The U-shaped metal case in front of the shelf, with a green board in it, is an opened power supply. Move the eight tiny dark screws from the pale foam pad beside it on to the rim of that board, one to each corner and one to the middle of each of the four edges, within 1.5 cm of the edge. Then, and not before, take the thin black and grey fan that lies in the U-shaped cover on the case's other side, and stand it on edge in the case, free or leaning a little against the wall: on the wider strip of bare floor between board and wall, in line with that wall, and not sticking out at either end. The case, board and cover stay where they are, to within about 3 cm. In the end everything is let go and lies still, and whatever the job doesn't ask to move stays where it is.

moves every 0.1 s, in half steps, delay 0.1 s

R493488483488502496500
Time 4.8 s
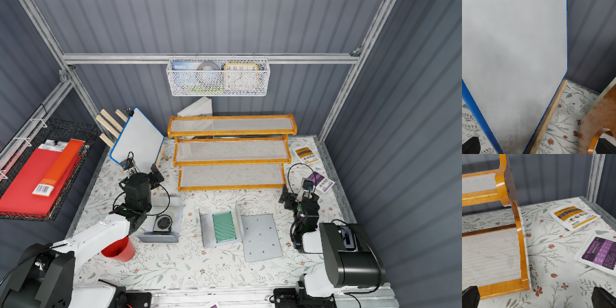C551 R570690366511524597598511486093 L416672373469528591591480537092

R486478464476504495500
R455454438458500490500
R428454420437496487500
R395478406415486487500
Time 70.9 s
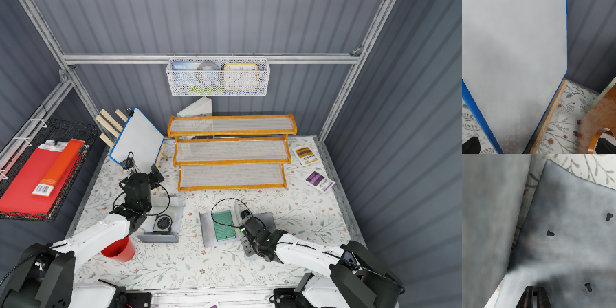C551 R523715322488590541592495538005 L416672373469528591591480537092

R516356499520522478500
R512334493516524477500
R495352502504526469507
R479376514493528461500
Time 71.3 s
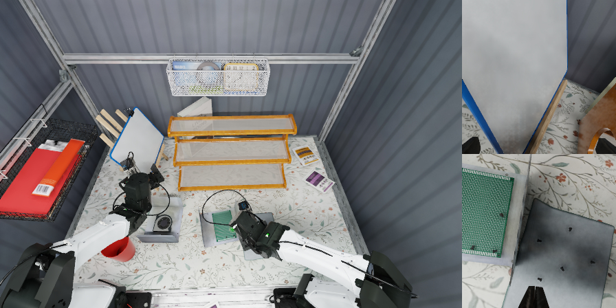C551 R517687326499586551594484529000 L416672373469528591591480537092

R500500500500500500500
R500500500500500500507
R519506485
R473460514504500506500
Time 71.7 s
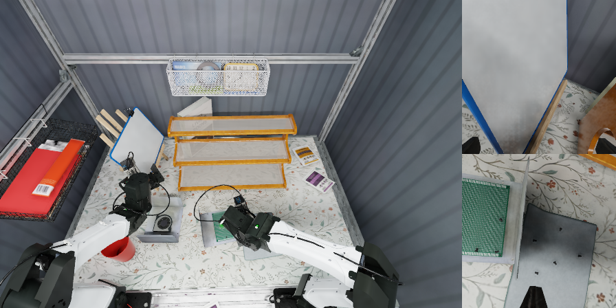C551 R517687325505587548594480528000 L416672373469528591591480537092

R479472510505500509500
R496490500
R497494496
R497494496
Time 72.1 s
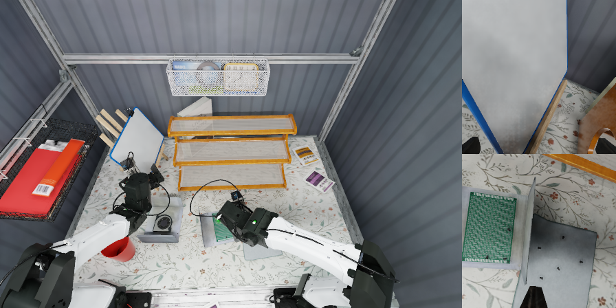C551 R515685327502587550594482528000 L416672373469528591591480537092

R496498494496510509514
R496504489490520515505
R497510483481544524500
R499516479474562530500
R503522479468578533506
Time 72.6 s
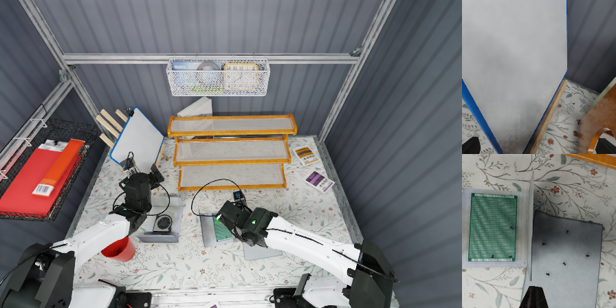C551 R514686326502589545599491515001 L416672373469528591591480537092

R511524478465588534506
R512524477464592536507
R510522476464592536505
R507522477463594533505
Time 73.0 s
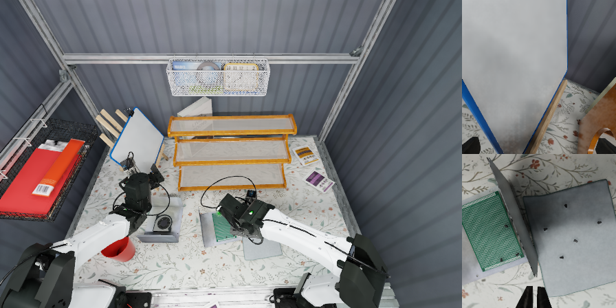C551 R516690324502595530596507472006 L416672373469528591591480537092

R506520479463594533500
R503520479463594533505
R504518478463594533500
R504520478463592531500
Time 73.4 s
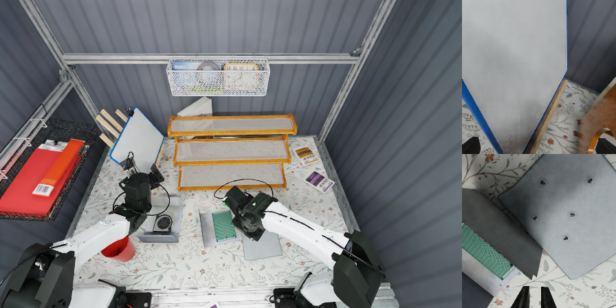C551 R518692324495599516571514431012 L416672373469528591591480537092

R506524479463592531500
R513532482465588525505
R518538487470584521505
R521562490484558510500
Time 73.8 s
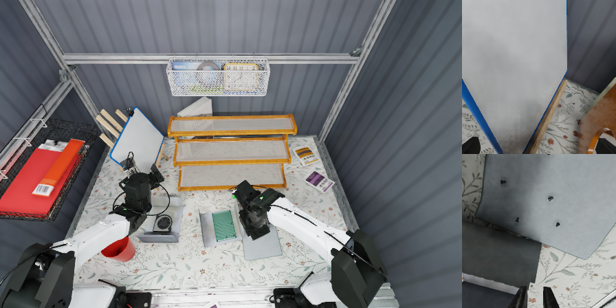C551 R521696323487599505532509406016 L416672373469528591591480537092

R523584494495534502500
R514580494498516499500
R504564502502508501500
R496534509504504502500
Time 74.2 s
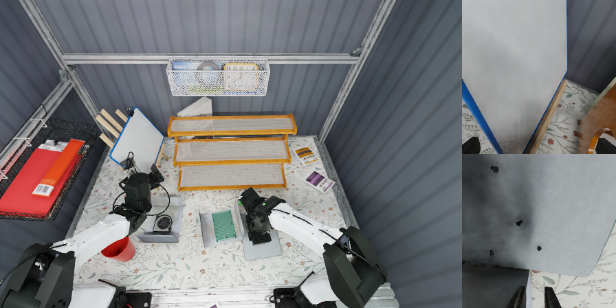C551 R523708322487599503519506402016 L416672373469528591591480537092

R499518506
R502510501
R506510496
R508510493
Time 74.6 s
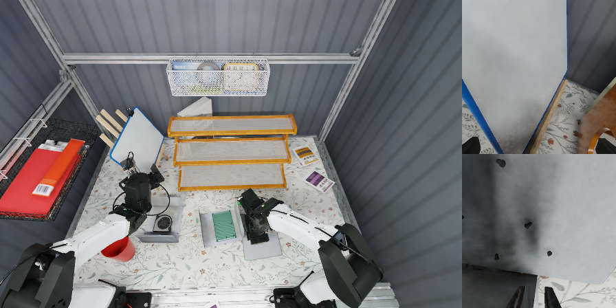C551 R522708323485599506519508402016 L416672373469528591591480537092

R509510491497504496500
R509510491
R508508493
R505502498
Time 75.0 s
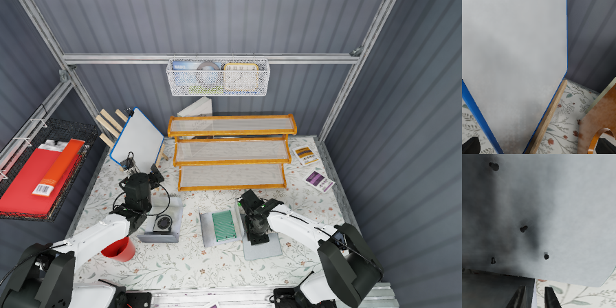C551 R523709322486599505518507402016 L416672373469528591591480537092

R503500499
hold
R508520497492502494500
R515542496484504488500
R513544497482502487500
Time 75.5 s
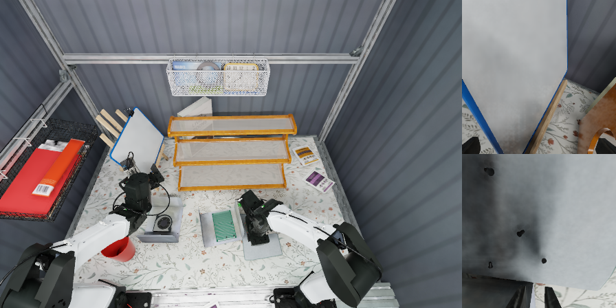C551 R524712322490599501517503401016 L416672373469528591591480537092

R505530503488502492500
R496508509495500497500
R495506511
R495506511
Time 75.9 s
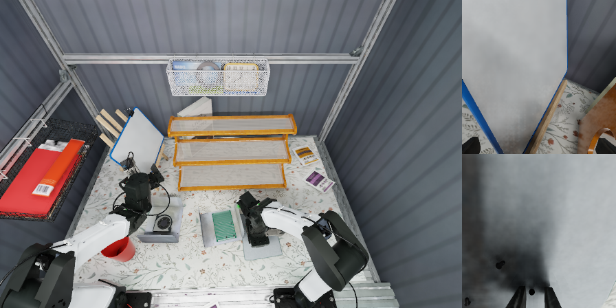C551 R526716321495600494516495401016 L416672373469528591591480537092

R495506511
R493506510
R493506510
R495506511
R495506511
R493506510
R495506511
R495506511500500500495
R495506511500500500495
R493506510500500500495
